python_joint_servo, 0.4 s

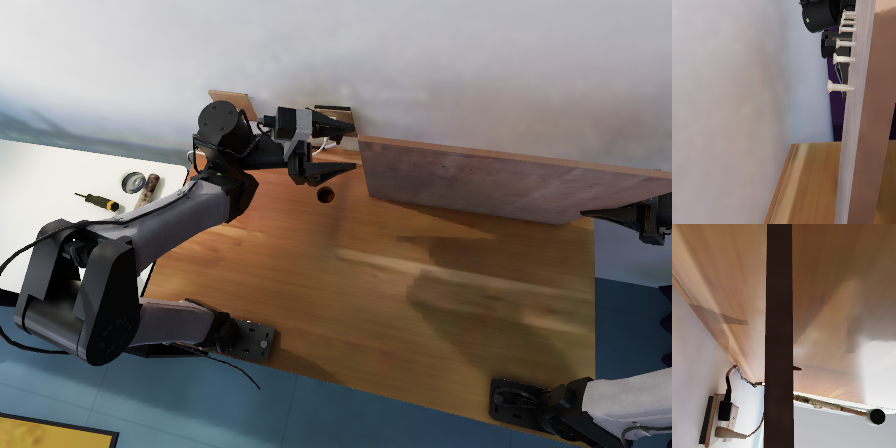R joints -21 108 85 -80 -45 60, 333 -308 137, 12 72 -68, -99 0 -16, 9. L joints -9 88 42 48 68 7, 329 101 244, 21 -98 0, -96 -21 -16, 60. Camera 54 9 722, 29 16 -94, 21 -97 -11
right.servo_j([-0.371, 1.883, 1.492, -1.393, -0.783, 1.039])
right.gripper.move(0.009)
left.servo_j([-0.164, 1.532, 0.729, 0.842, 1.194, 0.130])
left.gripper.move(0.060)

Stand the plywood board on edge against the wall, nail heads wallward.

right.servo_j([-0.375, 1.921, 1.529, -1.372, -0.764, 1.044])
right.gripper.move(0.000)
left.servo_j([-0.164, 1.534, 0.728, 0.842, 1.194, 0.130])
